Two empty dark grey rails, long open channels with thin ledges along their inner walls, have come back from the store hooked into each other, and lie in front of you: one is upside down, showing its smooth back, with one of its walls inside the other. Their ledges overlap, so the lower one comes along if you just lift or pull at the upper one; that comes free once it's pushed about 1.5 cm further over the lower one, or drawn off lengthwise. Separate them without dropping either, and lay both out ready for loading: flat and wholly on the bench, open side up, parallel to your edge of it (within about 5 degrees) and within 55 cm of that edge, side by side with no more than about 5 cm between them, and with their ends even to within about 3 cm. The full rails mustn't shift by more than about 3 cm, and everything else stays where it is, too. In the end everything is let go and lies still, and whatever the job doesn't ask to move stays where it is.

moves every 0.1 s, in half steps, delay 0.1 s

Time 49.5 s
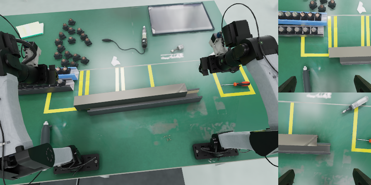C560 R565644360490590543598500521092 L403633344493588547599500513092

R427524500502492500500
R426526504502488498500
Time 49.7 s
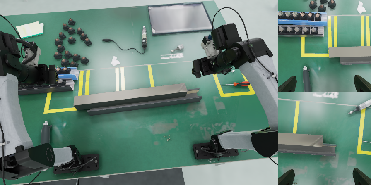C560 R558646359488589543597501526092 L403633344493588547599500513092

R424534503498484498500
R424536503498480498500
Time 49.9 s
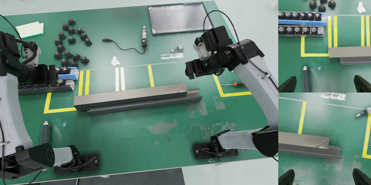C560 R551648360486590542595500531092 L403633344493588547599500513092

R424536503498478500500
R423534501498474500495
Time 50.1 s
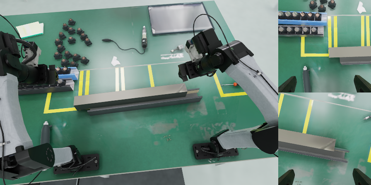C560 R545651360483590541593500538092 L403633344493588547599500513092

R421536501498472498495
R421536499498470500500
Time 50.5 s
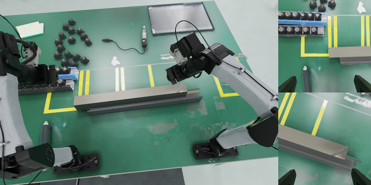C560 R533657361478590538587500550088 L403633344493588547599500513092

R426534495496464499500
R424536495496460499500
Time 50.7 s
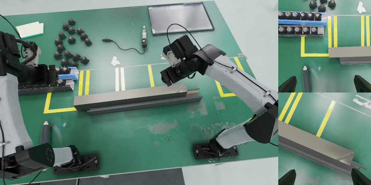C560 R527660361476591534582500558088 L403633344493588547599500513092

R419530496500458502500
R430522496500462502500
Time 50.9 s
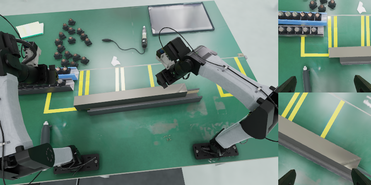C560 R522664361473591531576500565088 L403633344493588547599500513092

R426522495499460504500
R419520500501456506500
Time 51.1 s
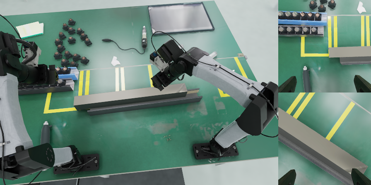C560 R518668360472592527570500571088 L403633344493588547599500513092

R429510502501462506500
R427508500501458506500
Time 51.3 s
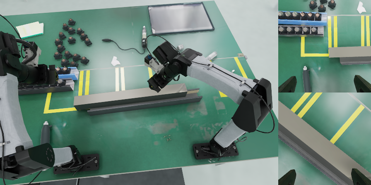C560 R513671360470593523563501578088 L403633344493588547599500513092

R420508503503454509500
R412512503502446511500
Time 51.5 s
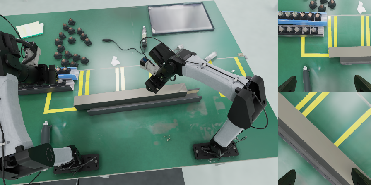C560 R509673360468593520556502583088 L403633344493588547599500513092

R415520500501444508500
R421520499503442509500
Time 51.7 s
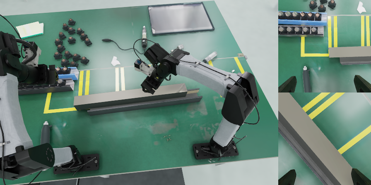C560 R504677361466593514545503589088 L403633344493588547599500513092

R421516499502440511500
R427514498502440511495
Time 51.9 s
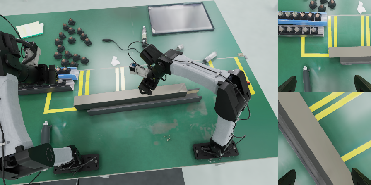C560 R499680361464593508533504594088 L403633344493588547599500513092

R433516499502440511495
R442518492500442510500
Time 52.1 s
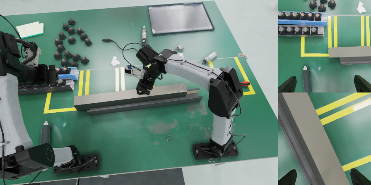C560 R495683362462593503520505598083 L403633344493588547599500513092

R451518492499446508500
R457512491499454508500
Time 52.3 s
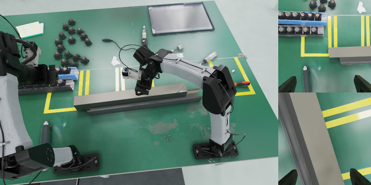C560 R493686361463593497508506600083 L403633344493588547599500513092

R463508494500464510500
R468504495502474511500
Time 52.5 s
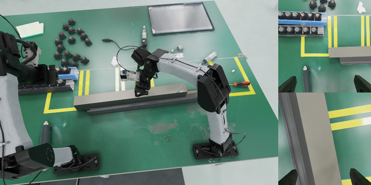C560 R491689361463593494499507600083 L403633344493588547599500513092

R470502495501480508500
R472502497501482508500
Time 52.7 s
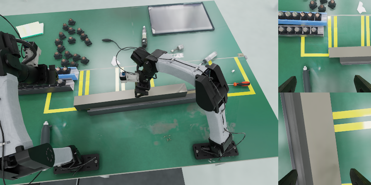C560 R491690361463592492495507600083 L403633344493588547599500513092

R472504497501484508500
R474506498501484508500
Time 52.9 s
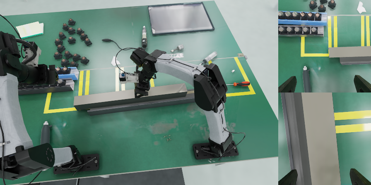C560 R490691361463592491492507599083 L403633344493588547599500513092

R474502498501486508500
R474498500501490508500
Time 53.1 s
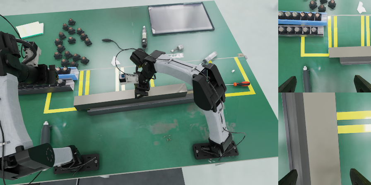C560 R490692361463592489490507599083 L403633344493588547599500513092

R474492500503492509500
R473488502503494509500
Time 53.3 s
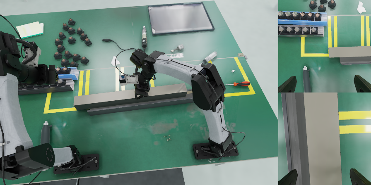C560 R490693361463592489489507599083 L403633344493588547599500513092

R476488500501494508500
R478488500501494508500
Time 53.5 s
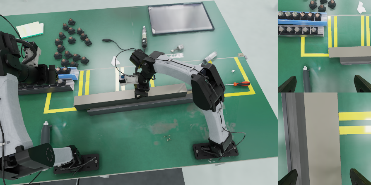C560 R490693361463592489488507599083 L403633344493588547599500513092

R478488500501494508500
R482490499501496506500
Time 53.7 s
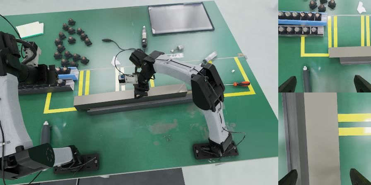C560 R489692361462592489487506599083 L403633344493588547599500513092

R488494498
R494498501
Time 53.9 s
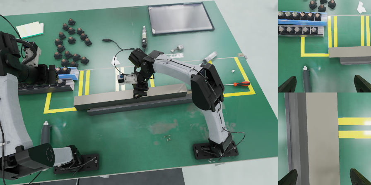C560 R487691361461591489486506599083 L403633344493588547599500513092

hold
hold
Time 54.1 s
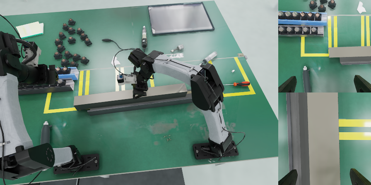C560 R487691361460591489486506599083 L403633344493588547599500513092

hold
hold
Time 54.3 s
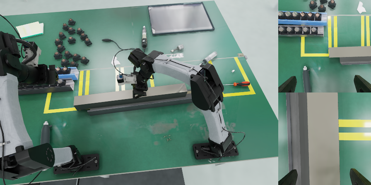C560 R487692361460591489486506599083 L403633344493588547599500513092

R504510499498500500500
R507520495496498497500
R510538491496498497500
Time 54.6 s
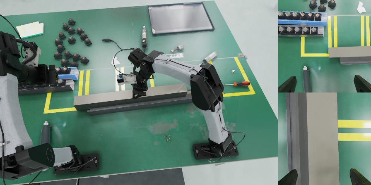C560 R486692361460591489485506599083 L403633344493588547599500513092

R512552490495498495500
R517562485493500493500
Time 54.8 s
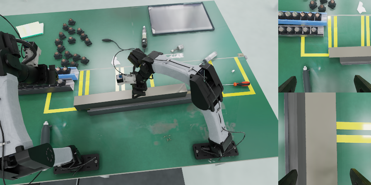C560 R485693362458590490485504599083 L403633344493588547599500513092

R519568483493500493500
R517558485495500493500
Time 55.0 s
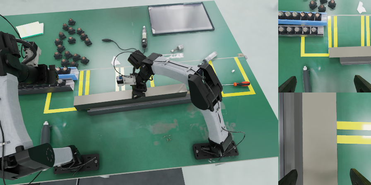C560 R485697362458590490485504599083 L403633344493588547599500513092

R517546487495500495500
R515534486495500495500
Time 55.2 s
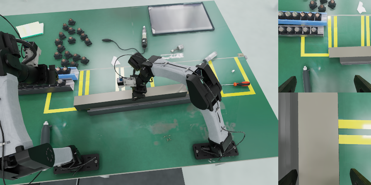C560 R485699362458590490485503599083 L403633344493588547599500513092

R515528486495500495500
R517526485493500493488
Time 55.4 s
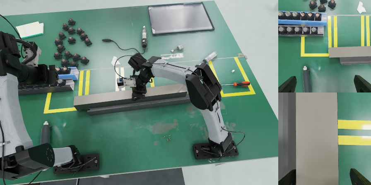C560 R485700362457590491484503599083 L403633344493588547599500513092

R517524485493500493488
R517524485493500493495
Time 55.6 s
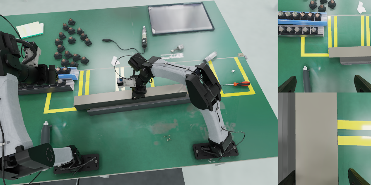C560 R485700362457590490484504599072 L403633344493588547599500513092

R518524489495502493500
R518520489497502493500
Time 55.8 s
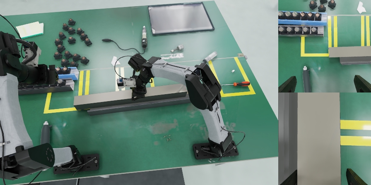C560 R486701361458590489484505599072 L403633344493588547599500513092

R511512494
R506502501500502498460
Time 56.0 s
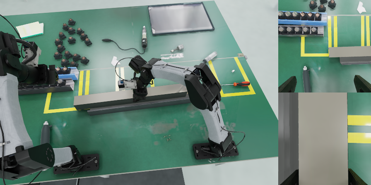C560 R487703360460591487484507599072 L403633344493588547599500513092

R502498502502502498460
R502498502500500500460
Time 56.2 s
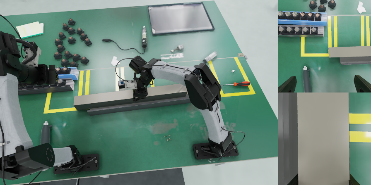C560 R487703360460591488484507599057 L403633344493588547599500513092

R502498502500500500460
R502498502500500500460
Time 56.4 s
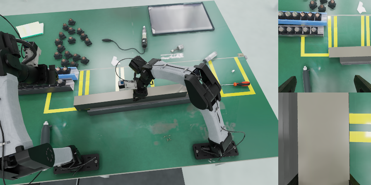C560 R487703360460591488484507599057 L403633344493588547599500513092

R505498493500500498490
R507498485
R509498483
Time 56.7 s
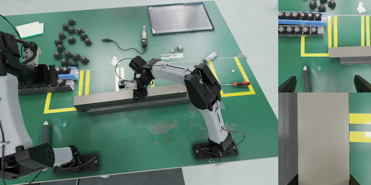C560 R487703360460591488484506599057 L403633344493588547599500513092

R508498477502500498490
R509498473
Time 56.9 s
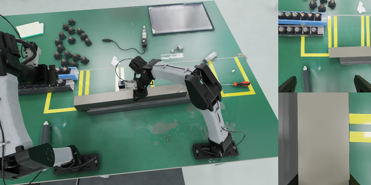C560 R487703360459591490484504599057 L403633344493588547599500513092

R509498469500500498490
R508496467500502498490
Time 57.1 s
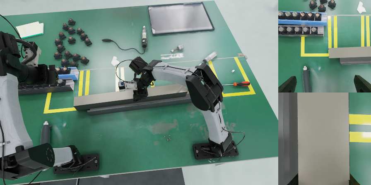C560 R487703359459591492483501599057 L403633344493588547599500513092

R506496466
R505494470
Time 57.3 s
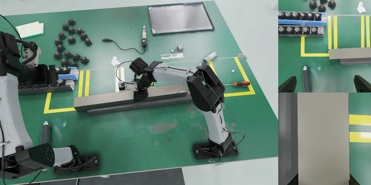C560 R487703358459591493483500599057 L403633344493588547599500513092

R504492476
R504492478
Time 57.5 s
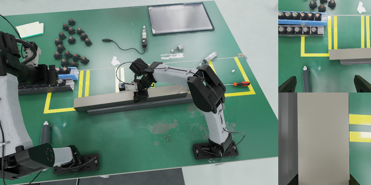C560 R487703358459591493483500599057 L403633344493588547599500513092

R501492480
R501492480
R501492480
R501492480
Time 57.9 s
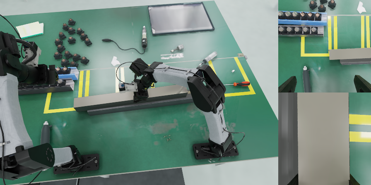C560 R487703358459591493484501599057 L403633344493588547599500513092

R501492484
R500492488
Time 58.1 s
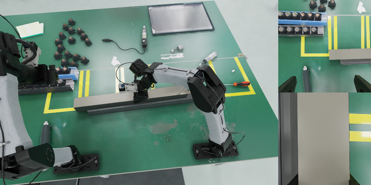C560 R487703356459591492485502599057 L403633344493588547599500513092

R501492494
R500492500
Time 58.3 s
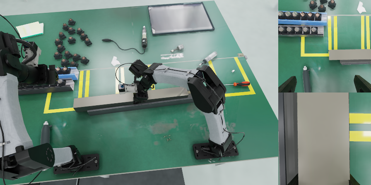C560 R487703355460591491486504599057 L403633344493588547599500513092

R499492504504496503490
R499492506506496503490
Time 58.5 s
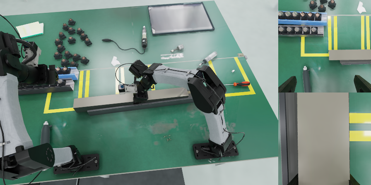C560 R487703355460591491486504599057 L403633344493588547599500513092

R499492504506496503490
R499492504506496503490
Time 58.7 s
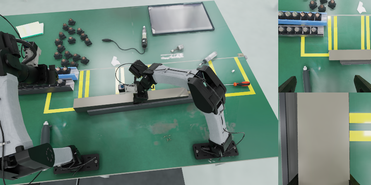C560 R488703355460591491486504599057 L403633344493588547599500513092

R499492506504496503490
R497494506
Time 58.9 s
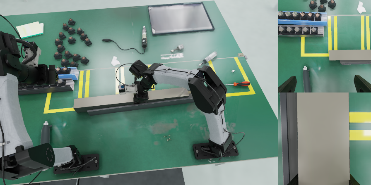C560 R488703355460591491486503599057 L403633344493588547599500513092

R497494506
R497494506
